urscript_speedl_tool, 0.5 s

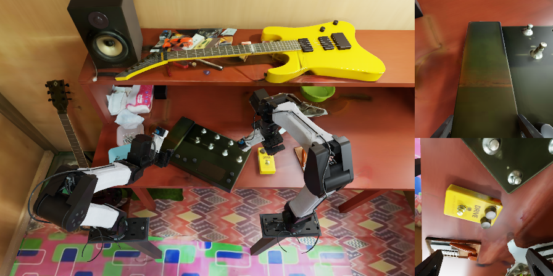R 224 827 469, 14 99 5, -34 0 94, 94. L -174 896 483, 36 64 68, 88 1 -48, 68. Camera 958, 0 86 51, 100 0 0

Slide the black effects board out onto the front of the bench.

speedl(in_tool([0.000, 0.000, 0.000, 0.00, 0.00, 0.00]), a=5) # right
rq_move(1) # right
speedl(in_tool([0.000, 0.003, -0.001, -0.02, 0.00, 0.01]), a=5) # left
rq_move(32) # left
